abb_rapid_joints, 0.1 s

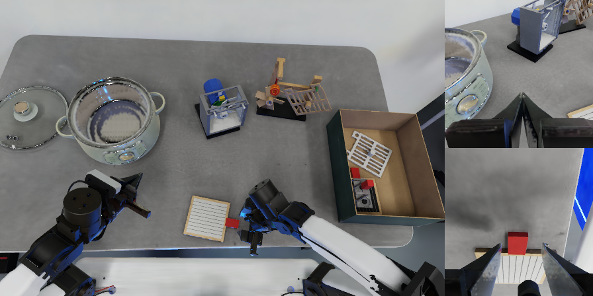R joints 41 72 36 -34 -15 142, 167 -104 34, 5 41 -91, -98 18 2, 41. L joints -31 40 28 -14 -2 0, 251 156 175, 78 -43 -45, -49 -87 0, 0. Camera 15 -4 852, 42 -6 -90, -1 -100 6
T_ROB_R: MoveAbsJ [40.7,72.3,36.3,-34.0,-14.9,142.0], vmax, fine, tool0;
T_ROB_R: g_MoveTo 41.4;
T_ROB_L: MoveAbsJ [-31.3,39.8,28.5,-14.0,-2.4,-0.2], vmax, fine, tool0;
T_ROB_L: g_MoveTo 0.0;

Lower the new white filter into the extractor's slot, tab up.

T_ROB_R: MoveAbsJ [42.0,75.4,34.3,-27.7,-14.2,143.5], vmax, fine, tool0;
T_ROB_R: g_MoveTo 41.6;
